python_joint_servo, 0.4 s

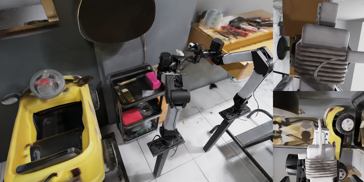R joints 8 90 51 39 -62 87, 375 -67 294, 34 94 1, 6 -1 -100, 68. L joints -22 91 54 35 57 -90, 343 -18 291, 20 -98 -2, 2 -1 100, 29. Camera -314 601 912, 62 -28 -73, -41 -91 0
right.servo_j([0.137, 1.563, 0.891, 0.687, -1.087, 1.524])
right.gripper.move(0.068)
left.servo_j([-0.383, 1.593, 0.948, 0.615, 0.988, -1.569])
left.gripper.move(0.029)

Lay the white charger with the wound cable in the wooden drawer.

right.servo_j([0.194, 1.626, 0.931, 0.732, -1.008, 1.523])
right.gripper.move(0.070)
left.gripper.move(0.000)
